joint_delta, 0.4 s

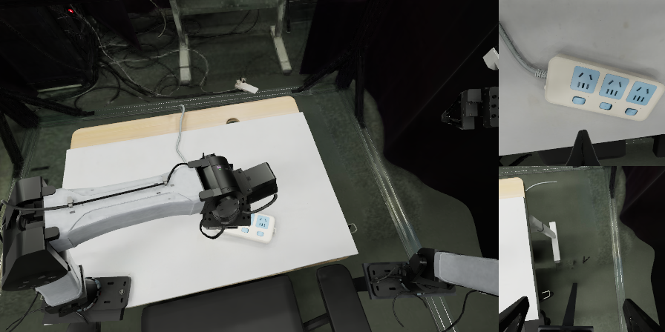R joints -14 76 98 -84 -6 -12, 272 -446 314, 47 0 -88, -1 -100 0, 95. L joints -69 114 94 -69 -1 -68, 144 45 97, 3 -1 -100, -2 -100 1, 0. Camera -27 5 708, 46 -2 -89, -4 -100 0

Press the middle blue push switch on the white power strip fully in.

L490539512514513485500
